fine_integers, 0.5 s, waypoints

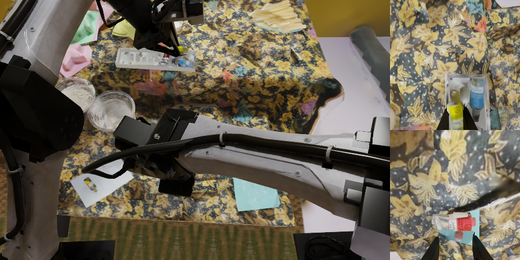R 179 56 20, -2 -2 -100, 98 -18 -1, 35. L 439 63 156, -5 -54 -84, -100 6 1, 13. Camera 71 40 562, 39 -3 -92, -3 -100 2
17851,5612,1980,24088,20091,-391,3494,43873,6341,15640,18285,-19405,5227,1315

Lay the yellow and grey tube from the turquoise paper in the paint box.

17794,5290,1880,24150,20017,-375,3453,43560,6355,15787,18413,-19391,5180,2815
